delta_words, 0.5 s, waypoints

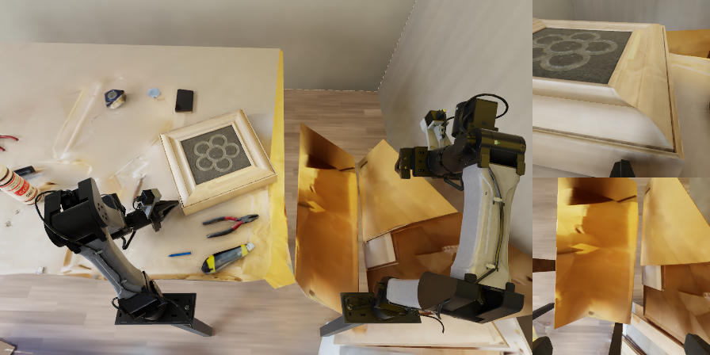R 371 623 398, -2 90 44, 100 3 -1, 92. L -285 893 428, 81 19 56, 57 0 -82, 0. Camera 936, 1 86 51, 100 -1 0

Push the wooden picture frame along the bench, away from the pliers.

R right 0 L left 1 down 1 near 2 ccw 1
